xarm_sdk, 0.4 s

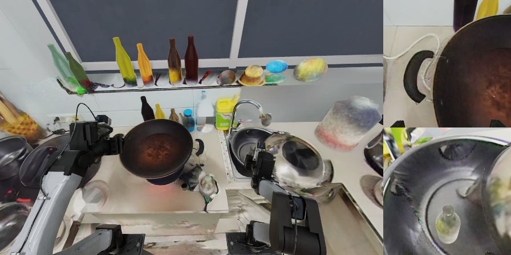R 356 -360 95, 85 -19 -49, -22 -98 1, 58. L 309 282 305, 77 5 -63, 5 -100 -2, 70. Camera -104 -49 812, 69 1 -72, -1 -100 -3
right.set_servo_cartesian([355.9, -360.1, 95.1, 179.4, -60.9, -12.2])
right.set_gripper_position(536)
left.set_servo_cartesian([309.1, 282.3, 304.8, -178.5, -50.8, 1.5])
left.set_gripper_position(648)

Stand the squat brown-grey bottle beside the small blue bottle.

right.set_servo_cartesian([355.9, -357.8, 93.0, 179.0, -60.7, -11.3])
right.set_gripper_position(533)
left.set_servo_cartesian([319.8, 313.9, 322.8, -179.6, -53.4, 6.1])
left.set_gripper_position(650)
